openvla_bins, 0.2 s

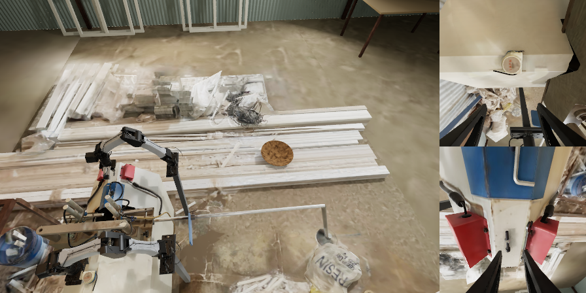R -778 174 1601, -9 61 79, -98 7 -17, 35. L -688 637 1133, 3 63 77, -7 -77 63, 81. Camera 1414, 0 -61 -79

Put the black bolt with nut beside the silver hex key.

127 128 128 128 128 129 96 128 128 128 128 128 128 222
